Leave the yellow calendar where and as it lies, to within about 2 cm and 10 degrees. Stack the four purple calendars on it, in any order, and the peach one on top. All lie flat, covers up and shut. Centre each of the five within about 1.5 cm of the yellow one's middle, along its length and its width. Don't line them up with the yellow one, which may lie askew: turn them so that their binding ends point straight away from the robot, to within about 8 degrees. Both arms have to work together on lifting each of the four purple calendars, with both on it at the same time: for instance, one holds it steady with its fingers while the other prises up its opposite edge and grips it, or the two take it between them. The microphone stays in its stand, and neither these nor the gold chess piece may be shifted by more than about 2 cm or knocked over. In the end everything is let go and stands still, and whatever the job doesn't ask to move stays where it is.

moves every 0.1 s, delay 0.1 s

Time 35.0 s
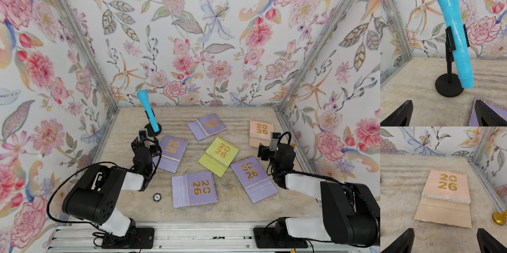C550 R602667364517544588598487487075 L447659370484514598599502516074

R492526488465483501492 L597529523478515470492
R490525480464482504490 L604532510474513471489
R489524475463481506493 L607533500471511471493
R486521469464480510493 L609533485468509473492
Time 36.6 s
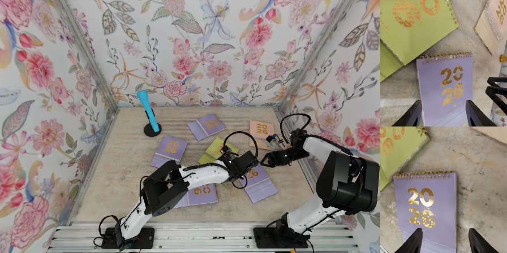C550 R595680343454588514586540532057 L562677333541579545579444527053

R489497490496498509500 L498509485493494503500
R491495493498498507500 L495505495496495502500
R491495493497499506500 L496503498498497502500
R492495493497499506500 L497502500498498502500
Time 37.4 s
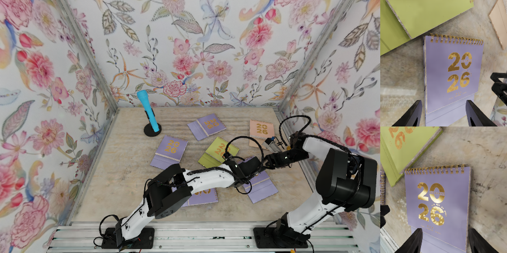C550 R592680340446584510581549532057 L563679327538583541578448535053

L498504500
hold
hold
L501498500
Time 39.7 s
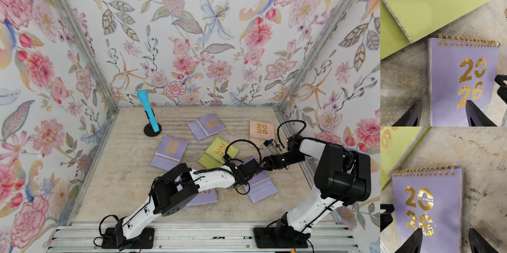C550 R593687342445583511581549531057 L564688329536584540579449535053

R499505495 L502503500
R499504495 L502503500
R499504496 L502503499
R500502498 L502503500
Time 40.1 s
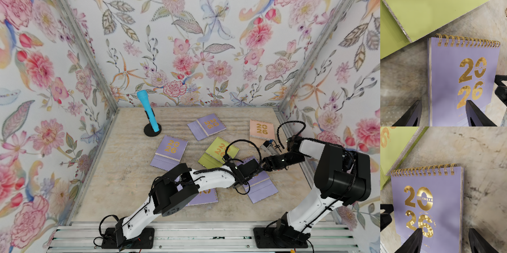C550 R593688341445583510581550531057 L564688329536584540579449535053

L501502500
hold
hold
hold
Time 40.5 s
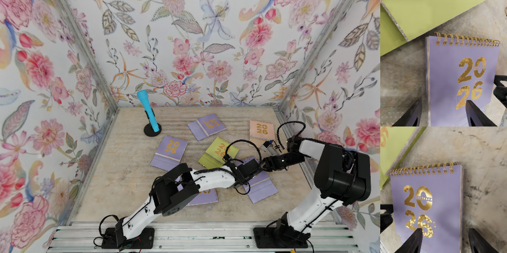C550 R593688341445583510581550530057 L565688329537584540578449535053

L498502499
L498502499
L498502499
L498502500
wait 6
R498502498 L501502499
R496504496 L502505498500501501500
R490503492498499501500 L507503500500501500500
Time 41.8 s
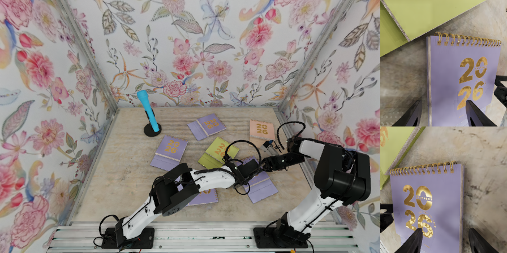C550 R593688341445583510581550530057 L565689329537584540579449535053

R485504487496499502500 L512500502501501498500
R481503483494498504500 L518495503501501494500
R478502479492498505500 L521491503502501492500
R479501474490498506500 L524482499503501490500
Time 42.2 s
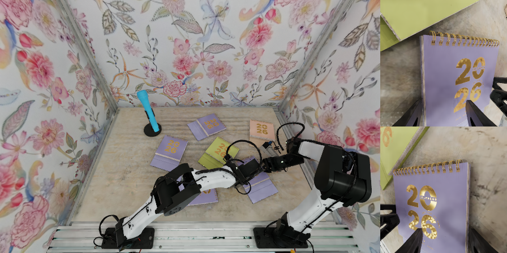C550 R591688340444582511580551530056 L566689329538583540578448534053

R476499467488498508500 L529473496504502487500
R477498463488498508500 L530469491504501486500
R477497459488497508500 L530466487504501485500
R477497457487497508500 L529466486504501485500
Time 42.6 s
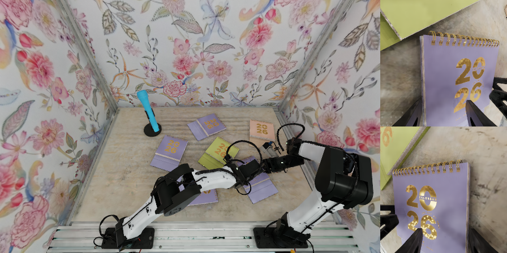C550 R591688339445582513581550531056 L566689329537583541578448534053

R477497458486497509500 L529466487504501485500
R477497462486498509500 L528466491503502484500
R477497465486498510500 L529466494503502484500
R477497466486498510500 L528466496503502484500
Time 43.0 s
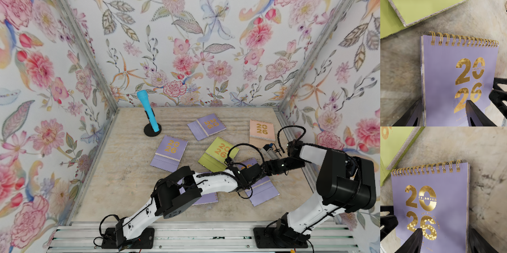C550 R591688337446583513582548531056 L567689326536583542578448534053

R477497467486498510500 L528466496503502484500
R477497467486498510500 L528466496503502484500
R477497466485498510500 L528466496503502484500
R477497466485498510500 L528466496503502484500
R477497466486498510500 L529466496503502484500
R476495469487498510500 L530460498504502483500
R475493472488498511500 L532454501505502481500
R474490474490498512500 L534449503506501480500
R473487477491498513500 L535443505507501478500
R472484478491498514500 L535438506508500477500
R470480479492498514500 L535433506509500477500
R468474476492498515500 L532429503508500477500
R466468473491498515500 L529425499508500478500
R464460469492498515500 L526418496508500478500
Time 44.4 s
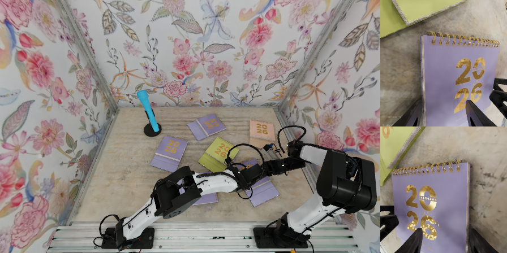C550 R591687336446583513582549531056 L566689325536583542578448535053

R463457467492498514500 L524414494508500478500
R463457467492499514500 L523414495508500478500
R464460467491499515500 L522416495508499478500
R465467468490499515500 L523423499509499479500
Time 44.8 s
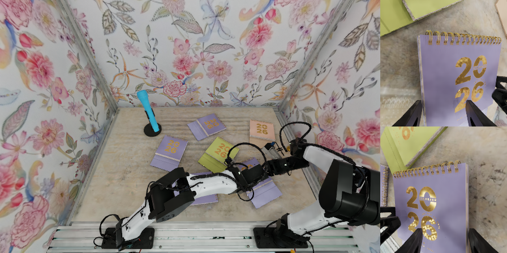C550 R588679333446583514582548533056 L565681321537583541578448534053

R467472471490499515500 L524429502509499479500
R469477475491499515500 L526435506509498479500
R470479478492499515500 L527438509509498478500
R471481479492499515500 L528439510509498478500
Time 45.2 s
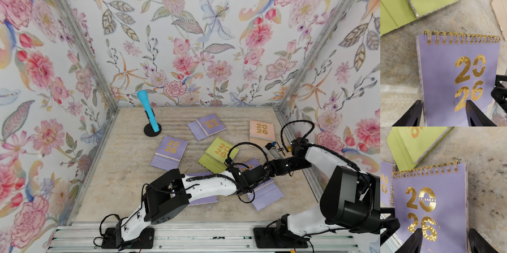C550 R587676330446583513582548532056 L564677318537584541579449534053

R471481479492499515500 L528439511509498478500
R471481480492499515500 L528439511509498478500
R471481480492499514500 L529439511509498478500
R471481480492499514500 L529439511509498478500
R471481480493499514500 L529439511510499478500
R472481481493499514500 L529438511510499477500
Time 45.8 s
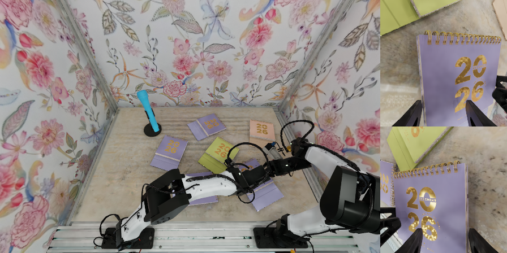C550 R587676330446583513582549531056 L563677318536584540579449535053

R472481480493499514500 L529438511510499477500
R472482481493499514500 L530438511510499477500
R473482482494499514500 L531438512510499477500
R473482482494499514500 L531438512510499477500
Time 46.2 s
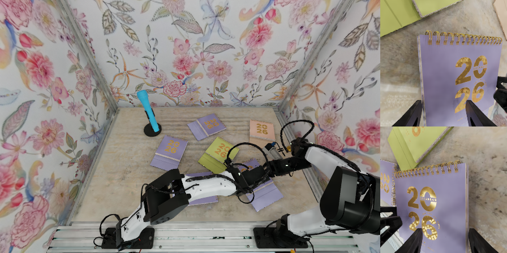C550 R587675330445583512581549531056 L563678318536584540579449535053

R473482482494499514500 L531438512510499477500
R472481492495500514500 L530436516509502477500
R470479501497501514500 L529434521509505476500
R465478508496502513500 L523433526509507476500
R462479512496502513500 L518432530509508477500
R460480516496504513500 L514430536510509477500
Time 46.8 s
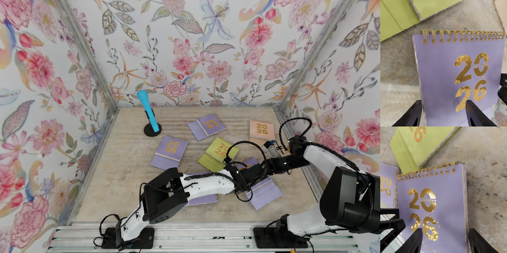C550 R584674332446583513582549530056 L561677320537585538580450533053

R459482518496505512500 L513429538511511477500
R457482523496506511500 L510431540512513477500
R455483527497507510500 L509432542513515477500
R453483530499508510500 L508434544514518478500
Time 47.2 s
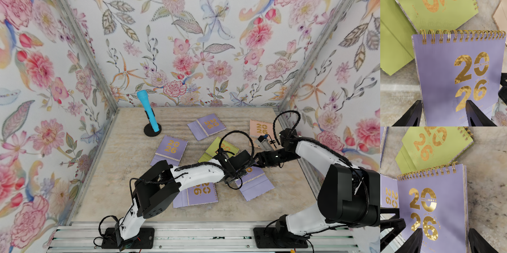C550 R577672340446583515583550526056 L553675329540585534582451529053

R452484532500509510500 L507437544515520478500
R451483533500509509500 L507442544515521479500
R449483535501509509500 L507446544514521480500
R450481535502508509500 L509450543513521481500
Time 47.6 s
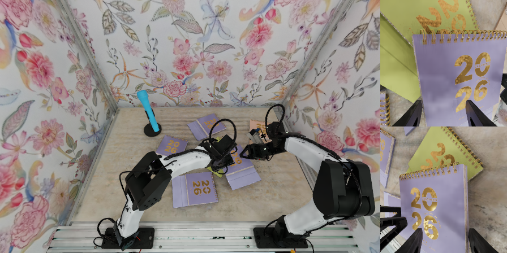C550 R568672350446582520584551518056 L543675341543586529584451522053

R450481535503507509500 L510455541512521483500
R451481532503506509500 L512456537512521483500
R452480532504505509500 L514458535511521484500
R454482529505504509500 L518462530511519483500
